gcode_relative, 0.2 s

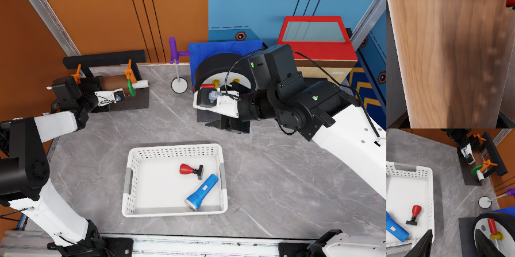R 295 -19 279, 29 74 -61, 93 -6 36, 55. L 524 377 108, 88 -7 -46, -47 -6 -88, 83. Camera -5 -11 720, 50 7 -86, 3 -100 -6

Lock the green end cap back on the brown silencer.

T1 G91 G1 X0.0 Y0.0 Z0.0 A0.0 B0.0 C0.0 S54.9
T2 G91 G1 X-0.3 Y0.3 Z-0.3 A0.0 B0.0 C0.0 S42.6
